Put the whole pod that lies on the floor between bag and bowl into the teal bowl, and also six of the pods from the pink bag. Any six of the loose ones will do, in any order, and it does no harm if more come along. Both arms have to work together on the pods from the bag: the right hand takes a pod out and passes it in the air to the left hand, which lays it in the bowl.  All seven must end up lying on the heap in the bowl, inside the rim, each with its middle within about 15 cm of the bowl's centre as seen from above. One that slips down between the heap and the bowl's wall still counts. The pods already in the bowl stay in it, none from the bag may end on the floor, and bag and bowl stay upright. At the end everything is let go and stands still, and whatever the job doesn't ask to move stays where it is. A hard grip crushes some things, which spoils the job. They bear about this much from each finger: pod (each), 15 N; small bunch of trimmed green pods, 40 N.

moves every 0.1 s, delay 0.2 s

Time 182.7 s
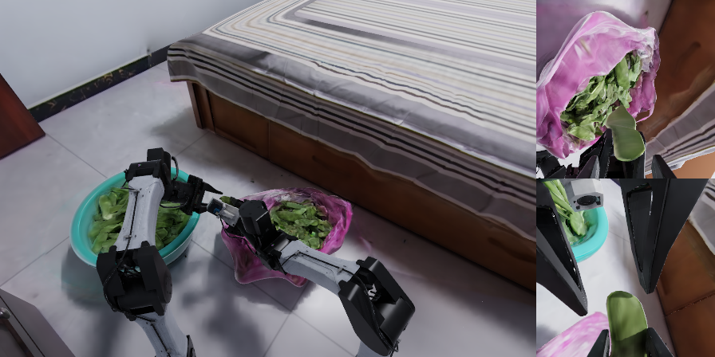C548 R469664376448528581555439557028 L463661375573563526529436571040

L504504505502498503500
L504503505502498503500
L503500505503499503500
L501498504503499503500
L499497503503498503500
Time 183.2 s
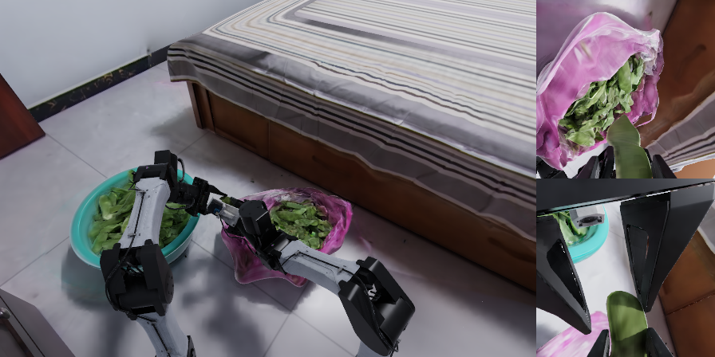C548 R469664376448528580555439557028 L465664376573563525529437572040

L498497502502498503500
L498497501502498503500
L499495501502499503500
L499495501502499503500
L499495501502499503500
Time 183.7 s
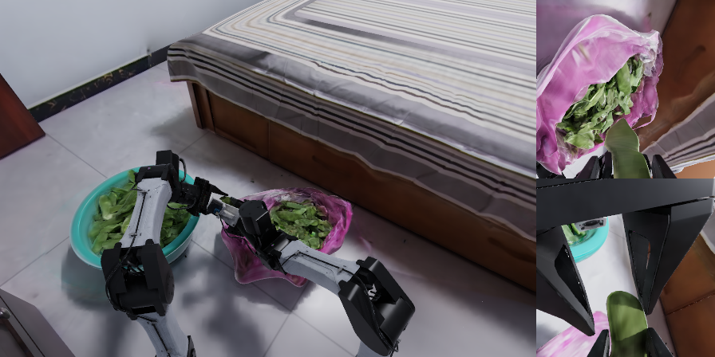C548 R469664376448528580555439557028 L466664376573563526529437572040

L499494501502499502500
L499493500
L499493500
L500495500
L500497501
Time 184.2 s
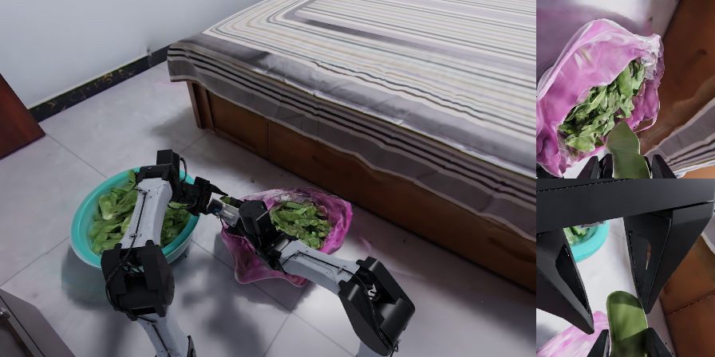C548 R469664376448528580555439557028 L465664376571565527530437572040

L500498501
L500498501
hold
hold
hold
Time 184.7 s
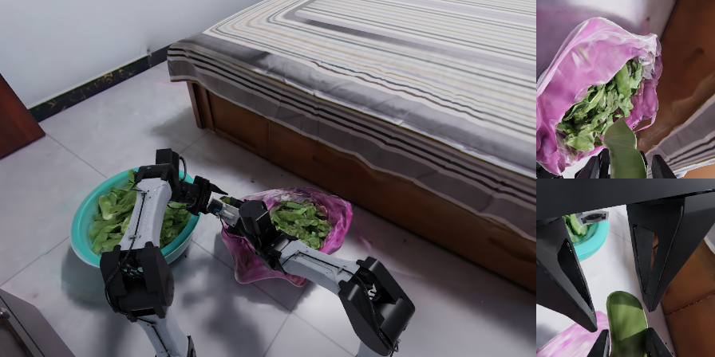C548 R469664376448528580555439557028 L465663376571565528530437571040

hold
L500501500500500500485
L500501500500500500485
L500501500500500500492
hold
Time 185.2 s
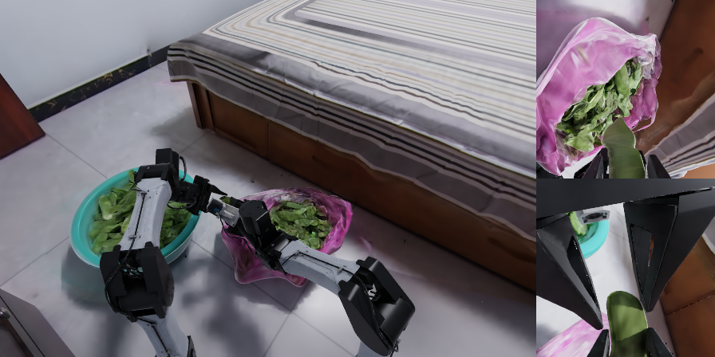C548 R469664376448528581555439557028 L465663376571565528530437571026

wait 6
L500500500500500500506
L500501500500500500506
hold
hold
hold
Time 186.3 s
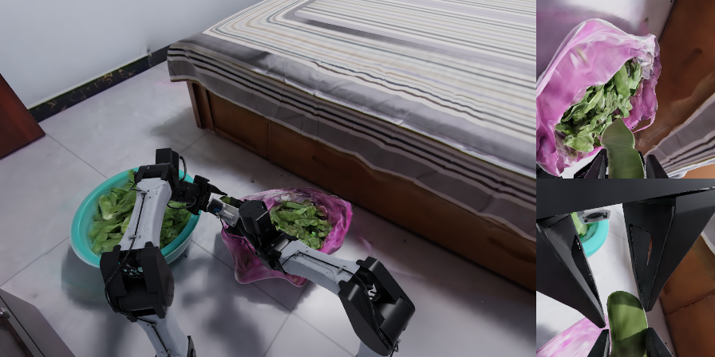C548 R469664376448528581555439557028 L465663377571565528530436571031

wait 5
L500500499499500500492
L500500499500500500492
L500500499500500500495
hold
hold
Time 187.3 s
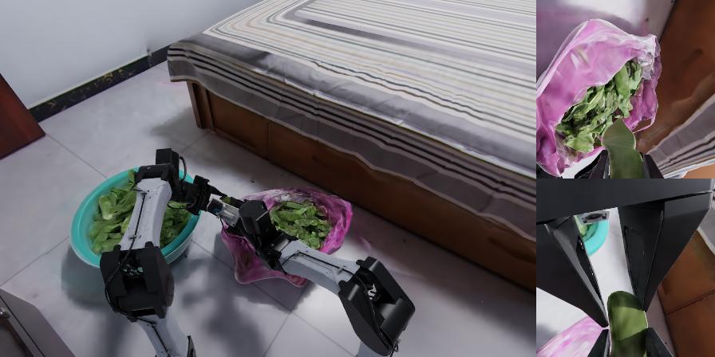C548 R469664376448528581555439557028 L465663377571565528530436571026

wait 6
R500499501500500500514
R500499501500500500514
R500499501500500500509
hold
hold
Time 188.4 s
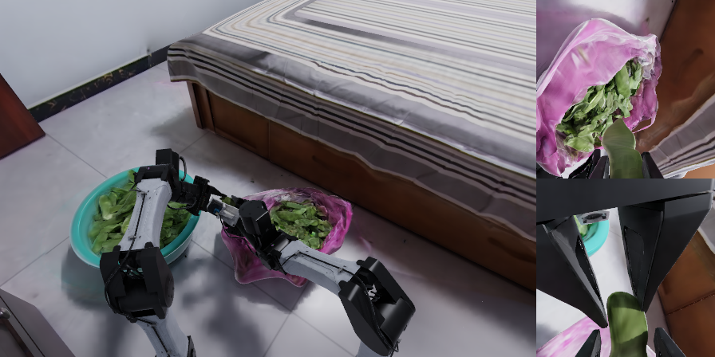C548 R469664376448528580555439557041 L465663376571565528530436571026

hold
R502498497
R504497493
R507496489
R509497487
R508500487 L488493503498494499500
R507502487 L476485505495488498500
R508504488497501499500 L467478507494483497500
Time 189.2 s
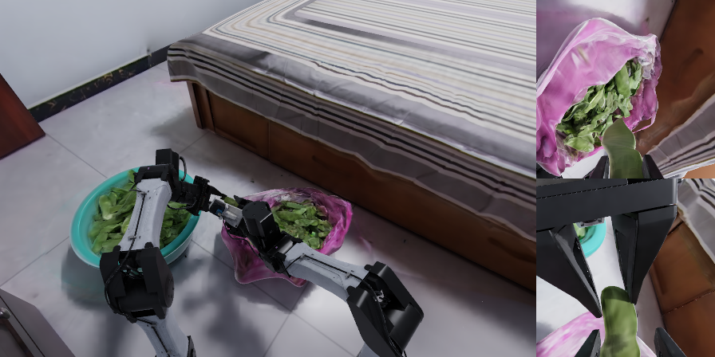C548 R471661373447526581555439556041 L465663376571565528530437571026

R510504489496501499500 L461473510493479497500
R512503491496502499500 L460478509491478497500
R513504492495503499500 L461482508489477497500
R516505492494504500500 L459489509488476497500
R519506493492505500500 L457494510487476496500
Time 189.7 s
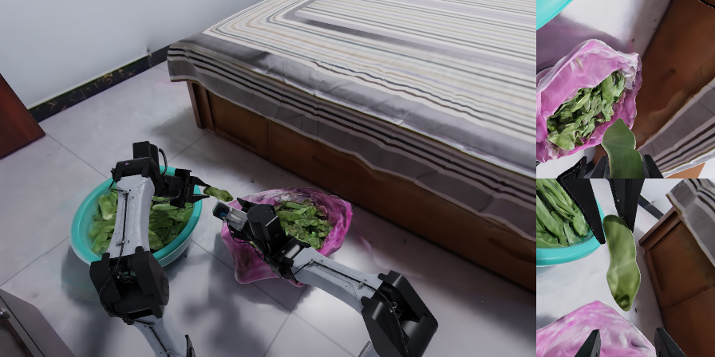C548 R474658369447528580555439557041 L452652379565564541511439578026

R522506494491505500500 L455500511486475496500
R523505494490505500500 L453503511486474496500
R524506496490506499500 L453505510487474496500
R524508497489506499500 L452505510487474497500
R523508497489506499500 L451506511487474497500
